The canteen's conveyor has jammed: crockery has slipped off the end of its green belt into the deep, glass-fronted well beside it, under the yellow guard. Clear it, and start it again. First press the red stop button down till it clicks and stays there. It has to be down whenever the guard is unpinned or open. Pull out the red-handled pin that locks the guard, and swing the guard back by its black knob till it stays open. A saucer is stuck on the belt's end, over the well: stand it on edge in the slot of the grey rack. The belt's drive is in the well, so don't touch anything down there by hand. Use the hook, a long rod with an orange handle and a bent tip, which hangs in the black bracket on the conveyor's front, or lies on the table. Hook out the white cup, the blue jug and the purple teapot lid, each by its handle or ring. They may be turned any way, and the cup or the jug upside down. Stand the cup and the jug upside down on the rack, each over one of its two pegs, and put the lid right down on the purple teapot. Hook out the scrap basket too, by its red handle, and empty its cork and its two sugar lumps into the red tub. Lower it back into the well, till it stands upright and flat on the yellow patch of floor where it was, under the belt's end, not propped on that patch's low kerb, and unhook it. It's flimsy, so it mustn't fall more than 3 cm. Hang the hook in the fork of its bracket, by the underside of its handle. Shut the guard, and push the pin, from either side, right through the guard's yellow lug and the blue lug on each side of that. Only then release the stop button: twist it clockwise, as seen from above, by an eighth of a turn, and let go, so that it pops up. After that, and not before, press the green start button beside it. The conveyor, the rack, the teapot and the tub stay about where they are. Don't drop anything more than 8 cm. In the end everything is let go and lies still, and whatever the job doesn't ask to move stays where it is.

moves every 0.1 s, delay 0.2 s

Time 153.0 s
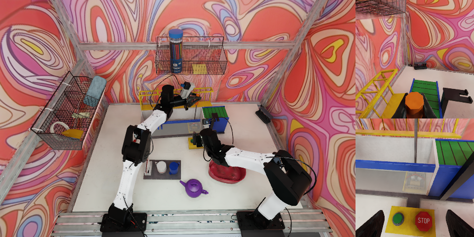C550 R533687380488547587599495516079 L536660415597502524524500403017

L500497499
L500497499
L500497500
L500497500
R499497493501492502500 L499491500
R498495487503484503500 L499486500
R496490481505477505500 L498479501
R491475482509473509500 L497471502
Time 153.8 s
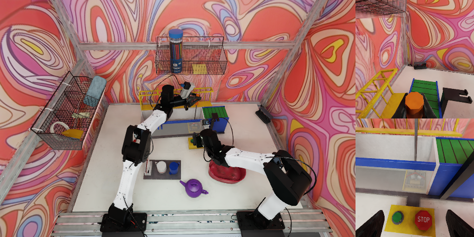C550 R533689379487549586598495518079 L536660415597502524524499403017

R485465483512471511500 L496463502
R483465482512469512500 L496461502
R484469482511469511500 L489458499502500497490
R486471482511470510500 L483455497503501495490
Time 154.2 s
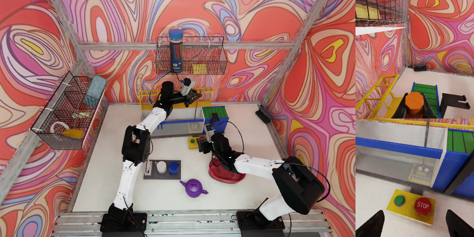C550 R536690373471548583594497535079 L536655416597502524524499403017

R486472485510474508500 L481462496503501495490
R488472486510475508500 L477450492505502493490
R491472487510474508500 L475438487509503490490
R495475488510477508500 L477432483511504490490
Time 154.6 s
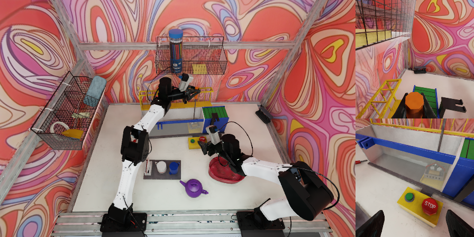C550 R536688368450541576584501555079 L534649417597501524524496403017

R498476488510476507500 L475426479513504489490
R499475488510474507500 L473426476513504488490
R500476490509475507500 L475433477512504489490
R501478491509474507500 L474436477512504489490
